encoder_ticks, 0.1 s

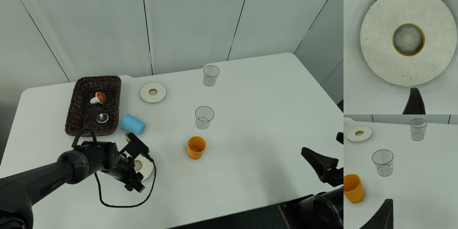R joints 3 0 -29 4 61 -4, 113 -285 302, 86 14 -48, 15 -99 -2, 100. L joints -25 91 -35 -9 29 38, 222 180 92, 10 -14 -99, -83 -56 0, 65. Camera 1 96 711, 55 -13 -83, -22 -98 0
2078,2051,1716,2093,2744,2002,100,1762,3084,1649,1948,2378,2477,65

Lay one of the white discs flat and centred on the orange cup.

2078,2051,1716,2093,2744,2002,100,1750,3122,1628,1929,2361,2503,64
